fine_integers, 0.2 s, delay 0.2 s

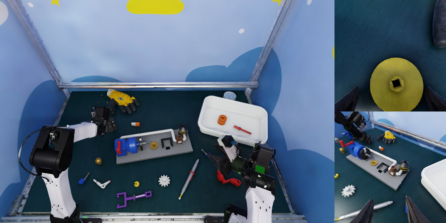R 233 -248 195, 67 64 -38, 70 -72 1, 45. L 477 295 18, 57 28 -77, 42 -91 -2, 96. Camera -125 -58 883, 64 -1 -77, -1 -100 0
23254,-24782,19471,-21410,-8762,-14453,4529,47685,29486,1818,-27441,-5904,-9837,9572

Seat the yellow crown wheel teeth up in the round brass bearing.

23327,-24808,19288,-21440,-8687,-14340,4512,49068,29407,1606,-27619,-5632,-10010,9600
